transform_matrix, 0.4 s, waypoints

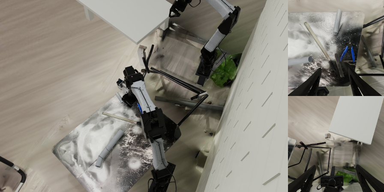R 268 -445 305, 47 -1 -88, -2 -100 0, 95. L 285 104 131, 11 -3 -99, -38 -93 -2, 65. Camera -65 780 1506, 19 -46 -87, -92 -39 0
right matrix: 0.882 -0.024 0.471 0.268 -0.022 -1.000 -0.010 -0.445 0.471 -0.001 -0.882 0.305; gripper: 0.095
left matrix: 0.919 -0.379 0.110 0.285 -0.379 -0.925 -0.027 0.104 0.112 -0.017 -0.994 0.131; gripper: 0.065

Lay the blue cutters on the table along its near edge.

left matrix: 0.906 -0.423 -0.008 0.277 -0.423 -0.906 0.004 0.034 -0.009 0.000 -1.000 0.067; gripper: 0.060
